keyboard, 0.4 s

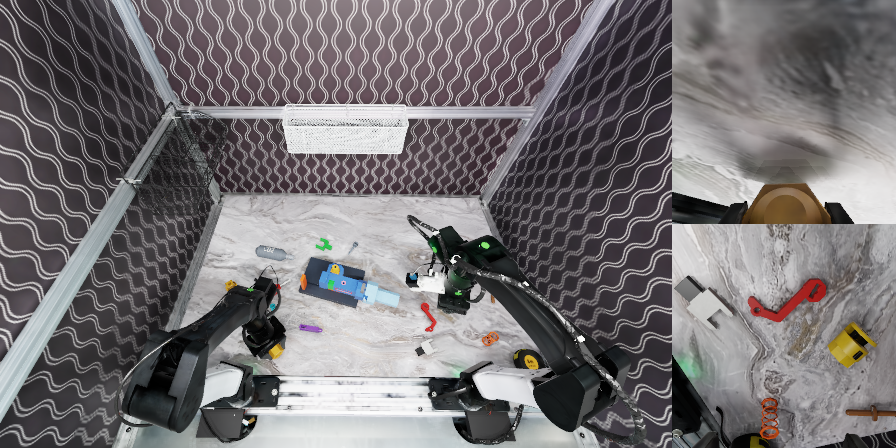R 292 702 297, 11 99 5, 27 -8 96, 58. L -179 862 210, 22 94 -25, 74 0 68, 38. Camera 890, 0 79 62, 100 0 0

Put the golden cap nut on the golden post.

R> z2 L> d25 r54 w31 i13 e6 j3 x38
